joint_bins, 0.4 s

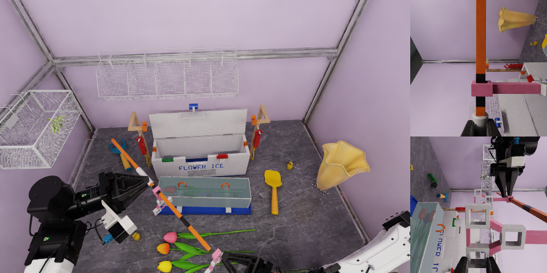R joints 112 38 21 17 56 -89, 47 -41 263, 57 82 0, 1 0 100, 20. L joints 3 43 41 5 73 88, 206 149 351, 33 -94 1, 2 0 -100, 14. Camera -62 11 809, 67 -3 -74, -5 -100 -1

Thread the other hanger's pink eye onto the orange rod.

123 129 128 129 123 128 0 128 128 128 128 128 128 0
